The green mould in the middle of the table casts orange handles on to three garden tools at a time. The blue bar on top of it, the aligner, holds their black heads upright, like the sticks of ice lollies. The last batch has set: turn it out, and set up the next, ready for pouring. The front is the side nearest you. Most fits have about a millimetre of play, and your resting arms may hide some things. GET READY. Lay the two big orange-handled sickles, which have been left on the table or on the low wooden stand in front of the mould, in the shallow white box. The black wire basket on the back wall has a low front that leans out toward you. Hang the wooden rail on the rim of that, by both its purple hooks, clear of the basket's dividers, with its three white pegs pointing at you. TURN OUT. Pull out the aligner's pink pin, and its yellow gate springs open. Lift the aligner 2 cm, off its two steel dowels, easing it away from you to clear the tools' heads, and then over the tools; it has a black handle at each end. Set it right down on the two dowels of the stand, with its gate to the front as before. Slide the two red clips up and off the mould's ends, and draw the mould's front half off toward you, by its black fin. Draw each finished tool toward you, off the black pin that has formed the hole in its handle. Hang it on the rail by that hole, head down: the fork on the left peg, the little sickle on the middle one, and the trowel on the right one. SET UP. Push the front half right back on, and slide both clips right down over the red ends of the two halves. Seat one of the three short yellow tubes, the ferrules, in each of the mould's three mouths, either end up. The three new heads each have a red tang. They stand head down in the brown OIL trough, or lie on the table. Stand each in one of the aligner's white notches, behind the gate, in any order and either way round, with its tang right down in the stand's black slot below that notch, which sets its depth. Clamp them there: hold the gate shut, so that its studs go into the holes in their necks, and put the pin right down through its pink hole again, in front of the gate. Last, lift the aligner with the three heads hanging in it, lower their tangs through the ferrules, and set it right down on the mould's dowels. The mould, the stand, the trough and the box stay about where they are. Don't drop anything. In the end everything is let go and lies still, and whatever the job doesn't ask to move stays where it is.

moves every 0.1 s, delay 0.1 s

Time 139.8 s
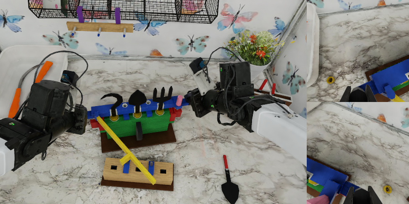C553 R540637362457566562583501556022 L463636346515566574598500481022

R503480501 L499481500
R503483501 L499484500
R503484501 L500486500
R503485501 L500486500
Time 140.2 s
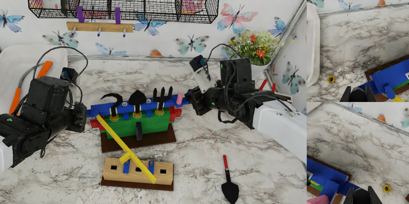C553 R540636362457566561583502556022 L463634346514567573598500481022

R503485501 L500486500
R503485501 L500486500
R503485501 L500486500
R503485501 L500487500
R503486501 L500489500
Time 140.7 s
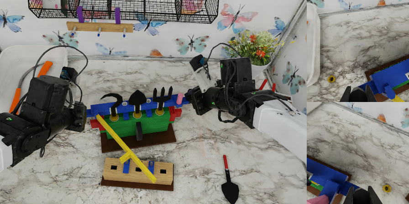C553 R540635362457567561583502556022 L463634346514567573598500481022

R503488501 L500491500
R503491501 L500493501
R503492501 L501494502
R502492501 L501494502
